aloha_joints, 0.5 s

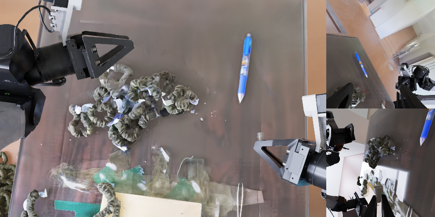R joints 12 71 31 2 -42 38, 285 -129 126, 43 78 -45, 15 -55 -82, 8. L joints -7 116 62 51 65 -53, 451 106 173, 31 -95 -4, -51 -20 84, 73. Camera 142 10 840, 28 4 -96, 2 -100 -4
[-0.114, 2.020, 1.079, 0.882, 1.135, -0.927, 0.79, 0.203, 1.240, 0.542, 0.034, -0.737, 0.656, 0.09]

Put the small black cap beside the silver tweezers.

[-0.100, 2.008, 1.047, 0.917, 1.114, -0.923, 0.80, 0.776, 1.181, 0.594, -0.739, 0.239, 0.755, 0.04]
